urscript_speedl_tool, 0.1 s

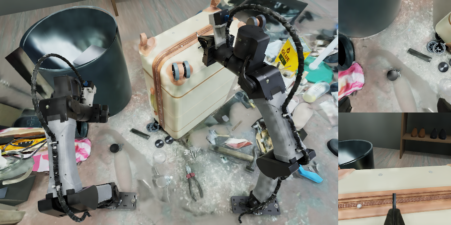R 97 394 513, -55 13 82, 83 0 56, 3. L -295 622 369, 4 89 45, 100 -2 -4, 93. Camera 932, -1 86 52, 100 2 0

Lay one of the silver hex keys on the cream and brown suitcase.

speedl(in_tool([-0.053, 0.002, 0.011, -0.01, -0.15, 0.00]), a=5) # right
rq_move(255) # right
speedl(in_tool([0.000, 0.000, 0.000, 0.00, 0.00, 0.00]), a=5) # left
rq_move(0) # left
